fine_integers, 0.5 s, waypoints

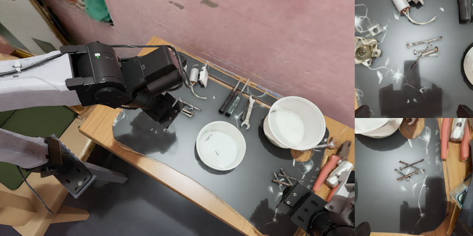R 326 -248 147, 41 2 -91, 3 -100 -1, 92. L 311 160 147, 41 -2 -91, -2 -100 1, 92. Camera 165 -11 619, 27 22 -94, 64 -77 0
32564,-24840,14710,-30543,-344,-6528,9200,31149,16045,14665,30586,-328,6542,9200

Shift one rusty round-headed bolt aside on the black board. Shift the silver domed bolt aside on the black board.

33779,-23377,12388,-30676,-106,-6769,9200,32183,13411,12155,30816,98,6647,9200
